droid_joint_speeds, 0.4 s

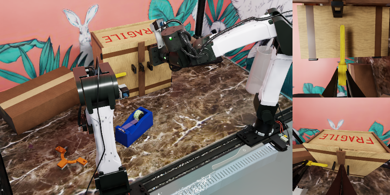R joints 55 88 61 4 46 18, 356 -29 251, 96 8 -26, 8 -100 -1, 0. L joints -13 101 28 71 17 91, 410 157 143, 87 -49 -5, -5 2 -100, 17. Camera -474 480 797, 67 -40 -62, -51 -86 0

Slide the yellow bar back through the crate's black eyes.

[0.00, 0.00, 0.00, 0.00, -0.01, 0.01, 1.00, 0.00, -0.01, 0.00, -0.02, 0.01, -0.01, 0.97]
